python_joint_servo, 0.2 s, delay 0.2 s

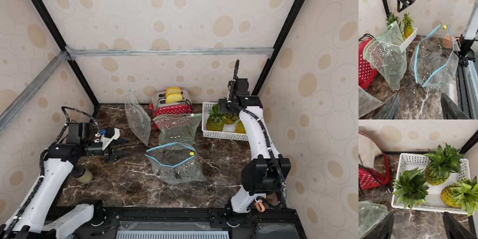R joints 2 96 100 -53 3 1, 443 -306 292, 64 -2 -77, -2 -100 1, 68. L joints -2 58 56 -51 62 49, 214 149 292, 25 -90 -37, -96 -27 0, 58. Camera -121 -71 878, 64 1 -77, 1 -100 -1
right.servo_j([0.040, 1.668, 1.749, -0.932, 0.050, 0.016])
right.gripper.move(0.068)
left.servo_j([-0.028, 1.013, 0.983, -0.893, 1.084, 0.860])
left.gripper.move(0.058)

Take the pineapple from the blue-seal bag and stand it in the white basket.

right.servo_j([0.040, 1.656, 1.745, -0.930, 0.051, 0.019])
right.gripper.move(0.069)
left.gripper.move(0.059)
